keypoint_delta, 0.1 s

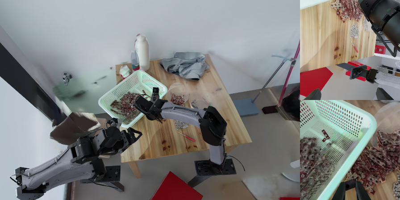R 13 838 518, 10 69 72, 99 0 -13, 17. L -87 761 287, 65 62 43, 61 -77 19, 79. Camera 976, -2 84 55, 100 2 0

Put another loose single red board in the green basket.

R499468529482508488474506500 L500500500503497500497504499
